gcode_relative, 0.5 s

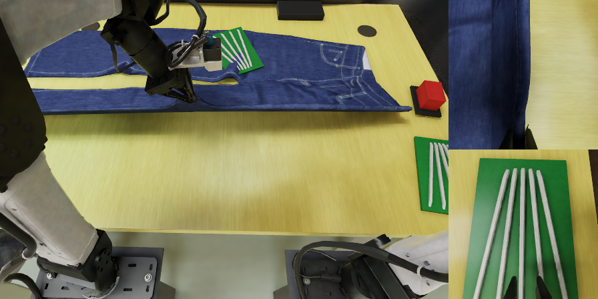R 184 -489 50, 43 -7 -90, -13 -99 2, 15. L 325 81 140, 0 -47 -88, -100 -3 2, 10. Camera -55 3 558, 52 1 -86, 2 -100 0

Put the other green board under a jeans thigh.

T1 G91 G1 X0.5 Y-0.8 Z-2.5 A0.1 B-0.3 C0.0 S15.4
T2 G91 G1 X0.0 Y0.0 Z0.0 A0.0 B0.0 C0.0 S0.0
